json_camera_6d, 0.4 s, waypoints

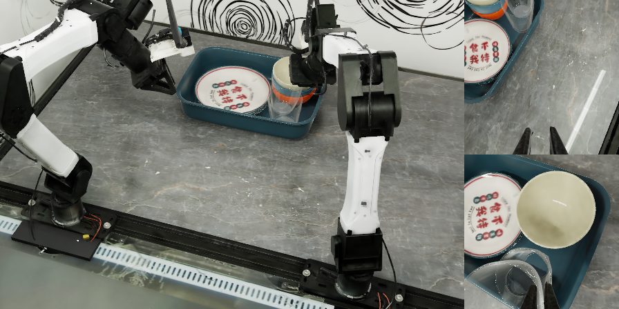R 161 -173 1516, -20 20 96, 98 1 20, 6. L -133 -145 1389, 58 50 64, 19 69 -70, 18. Camera 1089, 0 -71 -70
{"right": {"position": [0.161, -0.173, 1.516], "rotation": [-0.029, -0.981, 0.194, 0.980, 0.010, 0.200], "gripper": 0.006}, "left": {"position": [-0.133, -0.145, 1.389], "rotation": [0.789, -0.531, -0.309, 0.187, 0.687, -0.702], "gripper": 0.018}}

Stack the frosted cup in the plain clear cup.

{"right": {"position": [0.165, -0.177, 1.518], "rotation": [-0.031, -0.985, 0.172, 0.983, 0.000, 0.182], "gripper": 0.003}, "left": {"position": [-0.133, -0.145, 1.389], "rotation": [0.789, -0.531, -0.308, 0.188, 0.687, -0.702], "gripper": 0.018}}
